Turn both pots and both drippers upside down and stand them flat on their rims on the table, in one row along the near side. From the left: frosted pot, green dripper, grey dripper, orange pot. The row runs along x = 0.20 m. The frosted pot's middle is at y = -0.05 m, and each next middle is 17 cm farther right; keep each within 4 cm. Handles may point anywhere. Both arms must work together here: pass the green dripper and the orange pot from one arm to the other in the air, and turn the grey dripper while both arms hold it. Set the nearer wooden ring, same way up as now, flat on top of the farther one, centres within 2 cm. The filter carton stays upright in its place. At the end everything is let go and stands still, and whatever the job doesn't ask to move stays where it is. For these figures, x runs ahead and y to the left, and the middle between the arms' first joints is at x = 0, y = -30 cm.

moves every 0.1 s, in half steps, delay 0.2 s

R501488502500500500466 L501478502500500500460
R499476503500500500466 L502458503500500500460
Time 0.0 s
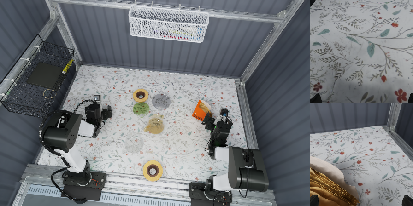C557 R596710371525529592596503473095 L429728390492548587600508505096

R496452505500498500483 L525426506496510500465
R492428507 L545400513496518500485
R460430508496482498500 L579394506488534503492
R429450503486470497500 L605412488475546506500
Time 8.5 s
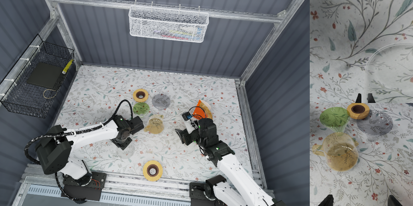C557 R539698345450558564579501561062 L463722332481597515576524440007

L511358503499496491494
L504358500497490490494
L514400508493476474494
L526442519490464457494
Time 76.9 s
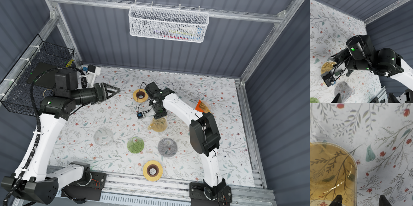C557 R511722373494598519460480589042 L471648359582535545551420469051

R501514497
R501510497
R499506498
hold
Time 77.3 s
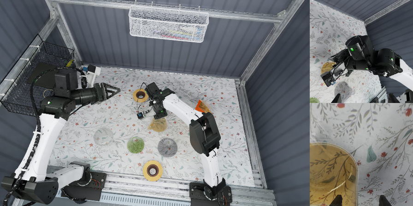C557 R511723373494598518460481590042 L471648359582535545551420469051

hold
hold
hold
hold
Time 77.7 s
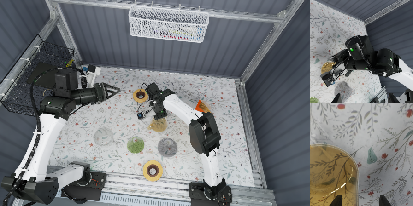C557 R511724373493598518460481590042 L471648359582535545551420469051

R502500499500500500460 L499500498500500500511
R500500500500500500460 L499500498500500500511
R500498500500500500480 L499500498500500500506
R500496500502500499494
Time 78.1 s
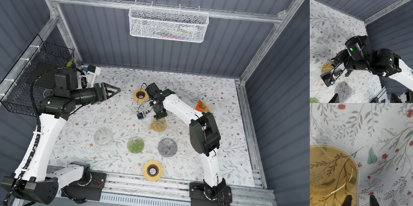C557 R511724372493598518460481590014 L471648359582535545551420469058

R502498499500500500494
R500496500500500500494
R500476500
R498454501
R498416504
R495384508
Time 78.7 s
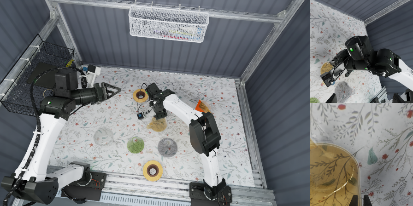C557 R511724372493598517460481590007 L471648359582535545551420469061

R496380505
R501396495
R506418487496502498494
R508428486495502499494
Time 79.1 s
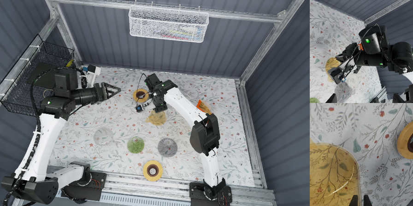C557 R509707376491597521460477589007 L471648359582535545551420469061

R495442515504512519494
R477450544513520537494
R469460568520526553494
R462450588530530566494
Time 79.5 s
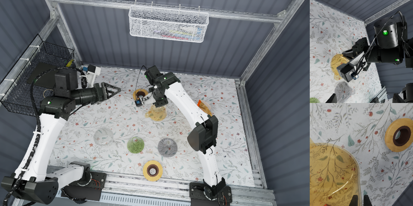C557 R509698377488597521462476589007 L471648359582535545551420469061

R457424596541528576494
R452390599551526584494
R453360596555522588494
R456344590559518590494
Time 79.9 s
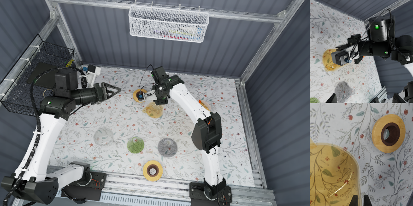C557 R508704386473592527482467593007 L471648359582535545551420469061

R465336577560512588494 L511500503491500494500
R475332567560508588494 L521500508481500488500
R483320550561504585494 L540502516464498480500
R489308537565500585494 L554502524450498472500
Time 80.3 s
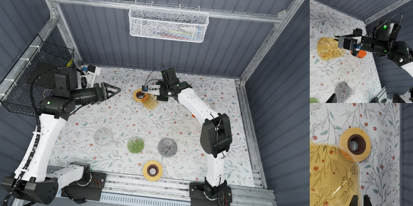C557 R506698396451575545506451587007 L471648359582535545551419470061

R500298516567496581494 L566500528439498464500
R507288500572492580494 L572494527434496460500
R515286479574486577494 L577492523430496461500
R522284459575484574494 L580490520428496462500
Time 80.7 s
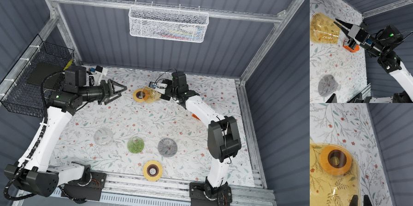C557 R508691400435551557526444579007 L478651361585536537542410491061

R527290440575480567494 L576490517429496468500
R529296424574478561494 L574494514430498470500
R523310426570480551494 L560492510443498476500
R518328429564482541494 L548494506453498480500
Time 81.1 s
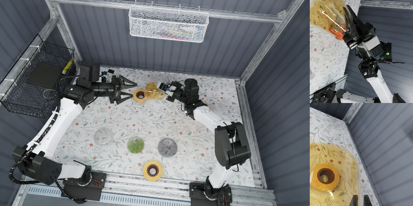C557 R514679395424521562540440569007 L490652363590534527528407524061

R510350447554486531494 L531490505470500485500
R507372461544490523494 L521486504482500490500
R505388474536494518494 L514488503490502492500
R504400476531498516494 L513490502492502495500
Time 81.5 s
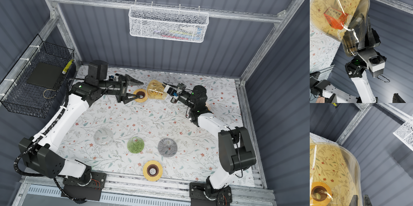C557 R516669388419501558544435563007 L496653364592532522520412543061

R505406478528500516494 L511494503494502494500
R506410480527500514494 L511496503495504496500
R506418482526500512494 L508498502495502496500
R503436486521500508494 L505500501
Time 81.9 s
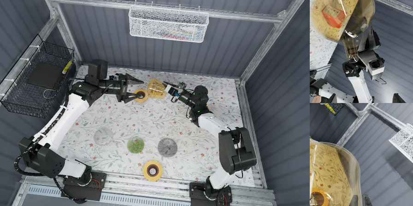C557 R516665387418496557545434561007 L496652364593531522519413545061

R501462495515500505494 L504498500
R500482500508500502494
R499490503
R500496504
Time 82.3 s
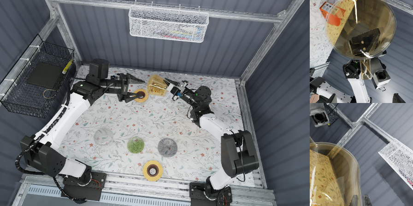C557 R516656384418488555547431555007 L497651364593530520518413547061

R500498504
R500498504
R500500504
R500502504
R500504504
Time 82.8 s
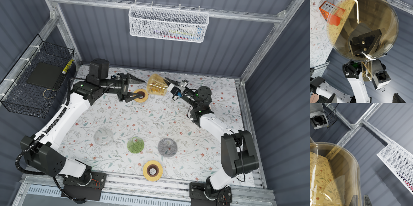C557 R516655384418486555548430554007 L497651364593530520517413547061

R499506503
R499506503
R499508503
R499508503
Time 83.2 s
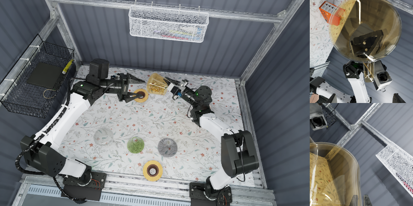C557 R516654384418486555548430553007 L497651364593530520517413547061

R499508503
R499508503
R499506503
R499506503
R499506503
R501504502
R501504502
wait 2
L512502500497500502500
L524502502492500502500
L544504506487498501500
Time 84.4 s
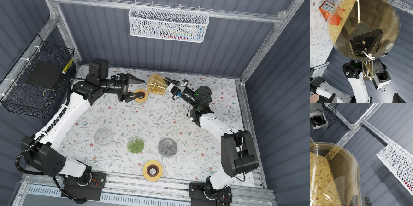C557 R516655385418486555547430554007 L498651364593530520518413546061

L557502513484496500500
L556504515487494501500
L551502518493492500500
L537500519497492499500
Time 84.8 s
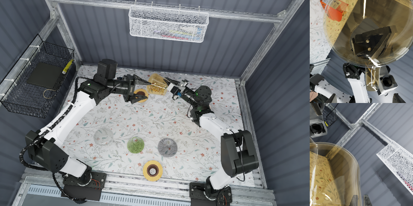C557 R516655385418487555547430554007 L505654363593532515520417551061

L527496518501492497500
L516490518503492498500
L507486515503492498500
L503486512503494498500
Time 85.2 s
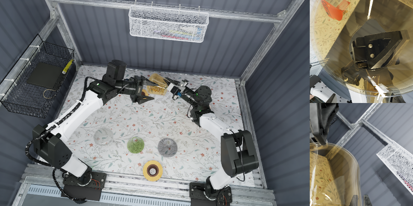C557 R516655385418487555547430554007 L511656364593533515520418554061

L502488511
L502488511
L501488509
L501490506
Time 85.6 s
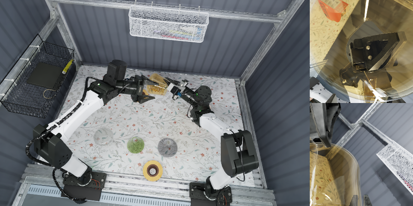C557 R516655385418487555547430554007 L512656365593533517519418554061

L501492506
L500496504
L501498502
hold
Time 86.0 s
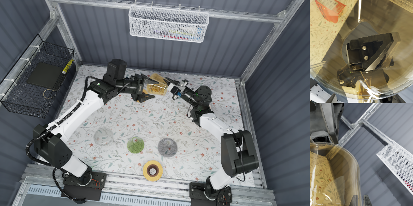C557 R516655385418487555547430554007 L512654366593532518518417553061

hold
L499502498498500501460
L499502498498500501460
L499502498498500501460
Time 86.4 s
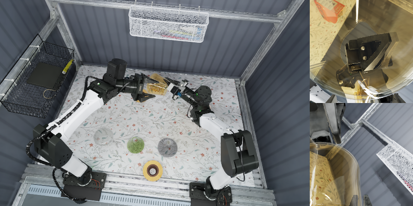C557 R516655385418487555547430554007 L512654366593532518518417553052

L499502498498500501477
L500500500500500500487
L498498501497498499487
L498498501499498498487
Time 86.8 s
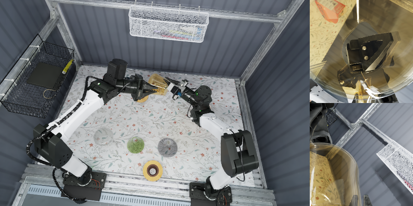C557 R517655385418487555547430554007 L512654366593532518519417553013

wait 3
R499500498501500502540
R499500498501500502540
R509504492500500500533
R521514488496500500507 L499498498504504500490
R540522473493502500500 L501498497507504500490
R557524459490502499500 L500498496507504500490
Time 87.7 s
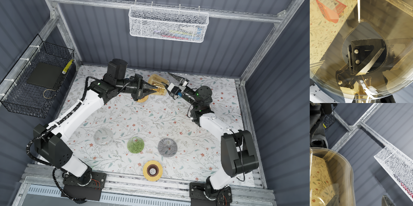C557 R517653385418484555548429551049 L512655366593533519517419556013

R578508460479510503500 L521516492514508508490
R591490469466516509500 L539534491520510514490
R600492477447526513500 L573568482533514527490
R606508483431534518500 L597596474543518537490
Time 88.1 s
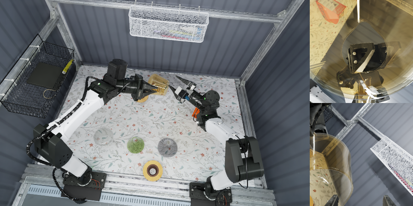C557 R528654381421485560551430550051 L513655366592533519519418553013

R603534480421538520500 L604612468553522545490
R601550478416540523500 L601612467562524549490
R583558478426536521500 L592606463568526548490
R565554477437530519500 L583596459573528547490
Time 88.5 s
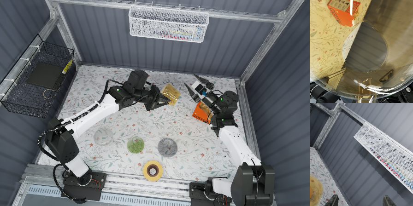C557 R545646377434492575565444552051 L528671358587547513540415535013

R537552484453518515500 L575582455574530544490
R521544492467510511500 L570574453575532543490
R507534496476506507500 L562568451574534542490
R504524495483504506500 L556566450574536542490
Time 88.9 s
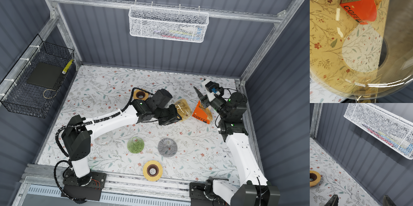C557 R554650375445506583575461553051 L542691346576564513564423501013

R502518496486502504500 L547564446571538541490
R501514495489502504500 L544558445571538541490
R501508495492500502500 L538556442571538541490
R500502496 L532554441573540540490
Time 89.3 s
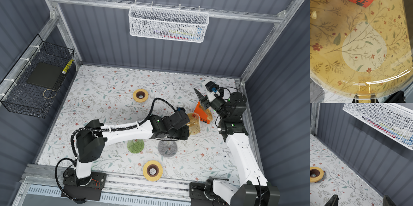C557 R555653375446510584577465554051 L551705333565574518574444463013

R500498496 L524558439572540538490
L519564442569538538490
L514568468556526527490
L510574494544514518490
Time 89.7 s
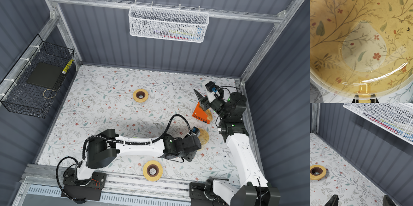C557 R555654375446513583577468555051 L556717318556579525568474431013

L503560517530502507490
L497550530523494503490
L497534525517494501490
L499522522512494500490
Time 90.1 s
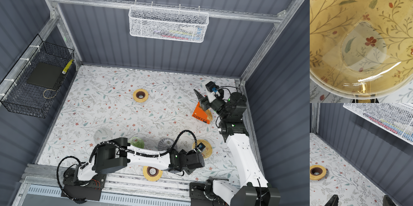C557 R555654375446513583577468554051 L558728311552580531559492420013

L495520519511494503490
L492518519509492504490
L490518518509492506490
L487518517509492506490
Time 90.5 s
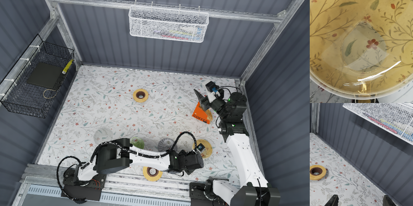C557 R555654375446513584577468554051 L559730312554577532559492420013

L487516517509492506490
L487518517509492506490
L488516514506494506490
L489514509503496505490
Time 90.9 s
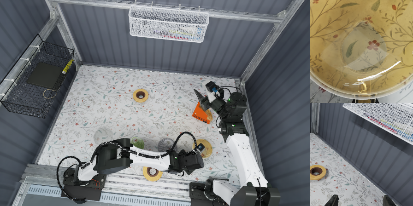C557 R555654375446513584577468554051 L559730313554577534560494420013

L489512504501498506490
L489512502
L491510501
L493510500
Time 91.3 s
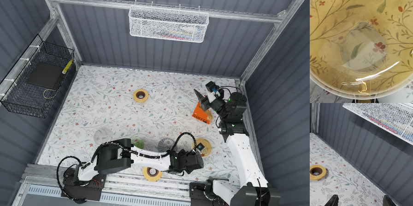C557 R555654375446513584577468554051 L559730315553576537561496421013

L492510498
L492510498
L492510498
L492510498
L492510498
L492510498
L493508497
L493508497
L493508497
L495508499
L495508499
L493508497
L495508499
L495508499498500504540
L496506498498500501540
L502500499499500498539
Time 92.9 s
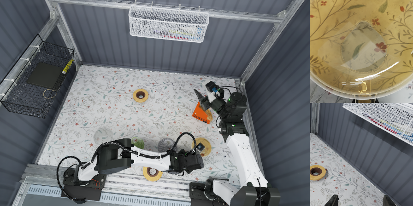C557 R555653375447512584577467554051 L558731315552577538561497421018

L519478500502500487511
L521450497504500484506
L515434491504500484500
L490410480503500486500
